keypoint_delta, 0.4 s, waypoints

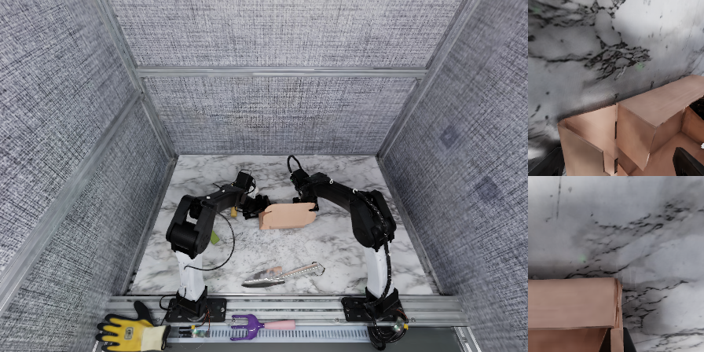R 168 859 492, -4 100 7, 100 3 6, 5. L 0 844 492, 60 79 13, 79 -61 7, 80. Camera 881, 0 77 64, 100 0 0

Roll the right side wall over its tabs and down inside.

R501499502501500500492500500 L511499500494506498500498497
